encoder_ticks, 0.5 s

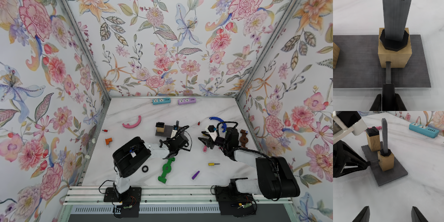R joints 4 78 22 26 -48 -23, 306 -161 110, 54 77 -34, 82 -57 0, 47. L joints -55 108 55 3 -33 -34, 326 6 42, 76 -12 -64, -15 -99 1, 13. Camera -128 70 892, 63 -1 -77, -1 -100 0
2089,2935,2300,2344,1507,1788,47,1426,3280,2669,2084,1671,1658,13

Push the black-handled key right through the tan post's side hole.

2089,2935,2300,2344,1507,1788,48,1428,3283,2673,2083,1672,1662,52
